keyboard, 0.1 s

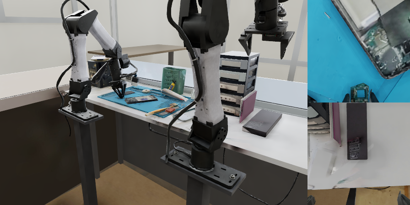R 347 85 715, 29 90 33, 75 0 -66, 92. L -171 364 1156, 20 98 -7, -21 -3 -98, 19. Camera 380, 0 33 94, 100 0 0

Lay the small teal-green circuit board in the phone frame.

L> d2 r9 w2 i1 l1 x4
